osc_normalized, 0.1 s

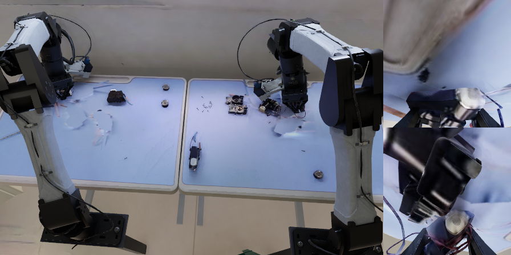R 397 -255 26, -21 -33 -92, 98 -14 -17, 50. L 417 509 15, -21 23 -95, -76 -65 1, 57. Camera -79 1 727, 47 7 -88, 8 -100 -4

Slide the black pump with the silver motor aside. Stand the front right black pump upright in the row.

[0.000, 0.000, 0.000, 0.000, 0.000, 0.000, 0.20, -0.002, 0.000, 0.000, 0.000, -0.002, 0.009, -0.11]
